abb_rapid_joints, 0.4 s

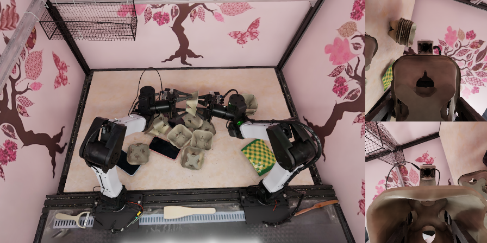R joints 23 100 43 52 -43 103, 366 -27 192, 40 91 -6, -28 6 -96, 52. L joints -22 106 55 41 58 -98, 365 -1 193, 15 -98 -10, 28 -5 96, 76. Camera -126 47 917, 49 -2 -87, -4 -100 0
T_ROB_R: MoveAbsJ [22.9,99.9,43.2,52.0,-43.4,102.7], vmax, fine, tool0;
T_ROB_R: g_MoveTo 52.4;
T_ROB_L: MoveAbsJ [-21.7,106.1,55.3,41.1,58.3,-97.7], vmax, fine, tool0;
T_ROB_L: g_MoveTo 76.0;

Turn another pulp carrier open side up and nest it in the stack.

T_ROB_R: MoveAbsJ [20.8,96.7,43.5,45.2,-45.6,98.7], vmax, fine, tool0;
T_ROB_R: g_MoveTo 65.6;
T_ROB_L: MoveAbsJ [-18.5,102.5,54.2,34.7,61.3,-93.0], vmax, fine, tool0;
T_ROB_L: g_MoveTo 92.6;
